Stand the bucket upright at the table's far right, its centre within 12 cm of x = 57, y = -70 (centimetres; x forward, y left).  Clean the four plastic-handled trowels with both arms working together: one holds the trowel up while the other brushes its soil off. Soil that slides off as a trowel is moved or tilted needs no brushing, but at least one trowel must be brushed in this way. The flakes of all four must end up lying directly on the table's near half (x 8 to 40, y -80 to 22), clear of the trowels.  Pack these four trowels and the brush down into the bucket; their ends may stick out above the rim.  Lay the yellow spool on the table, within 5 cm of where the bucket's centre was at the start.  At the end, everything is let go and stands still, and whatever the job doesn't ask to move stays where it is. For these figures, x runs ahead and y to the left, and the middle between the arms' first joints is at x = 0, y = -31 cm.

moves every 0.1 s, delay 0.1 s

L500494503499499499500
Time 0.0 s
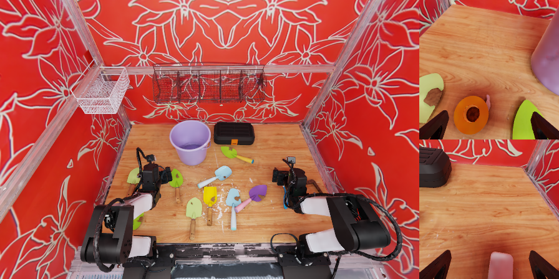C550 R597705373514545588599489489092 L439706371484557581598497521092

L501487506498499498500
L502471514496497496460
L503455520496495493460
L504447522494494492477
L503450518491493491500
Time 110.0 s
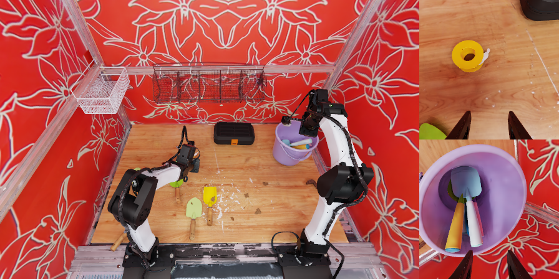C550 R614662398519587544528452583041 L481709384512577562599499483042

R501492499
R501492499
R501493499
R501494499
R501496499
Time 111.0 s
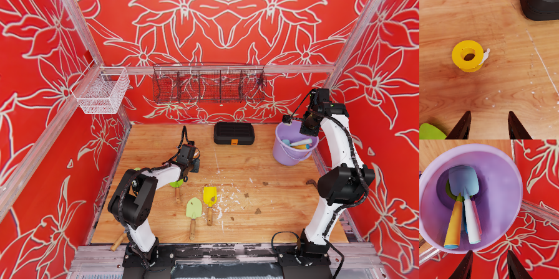C550 R614660398520586546528450582041 L481709384512577562599499483042

hold
hold
hold
hold
hold
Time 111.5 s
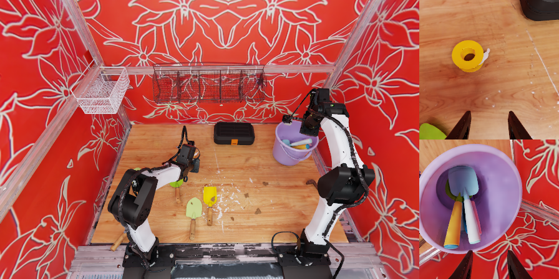C550 R614660398520586546528450582041 L481709384512577562599499483042

hold
hold
hold
hold
hold
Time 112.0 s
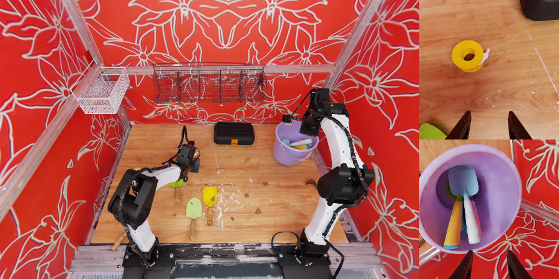C550 R614660398520586546528450582041 L481709384512577562599499483042

done
